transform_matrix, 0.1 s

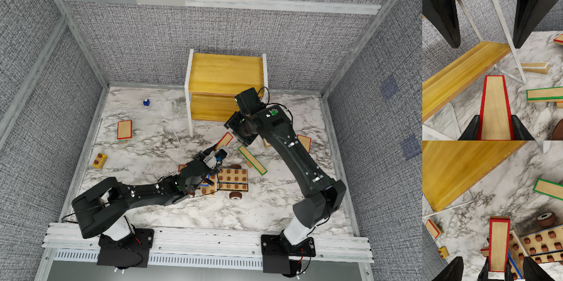R 348 -78 248, 34 30 -89, -50 -75 -44, 62. L 307 -25 186, 84 -51 -18, -53 -74 -42, 31. Camera -91 0 981, 48 0 -88, 4 -100 2
right matrix: 0.800 -0.498 0.336 0.348 -0.592 -0.748 0.301 -0.078 0.102 -0.439 -0.892 0.248; gripper: 0.062
left matrix: -0.082 -0.531 0.843 0.307 -0.446 -0.737 -0.508 -0.025 0.891 -0.418 -0.177 0.186; gripper: 0.031

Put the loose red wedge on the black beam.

right matrix: 0.802 -0.509 0.313 0.349 -0.589 -0.759 0.277 -0.075 0.097 -0.406 -0.909 0.232; gripper: 0.061
left matrix: -0.102 -0.509 0.855 0.307 -0.431 -0.752 -0.499 -0.027 0.897 -0.419 -0.142 0.198; gripper: 0.000
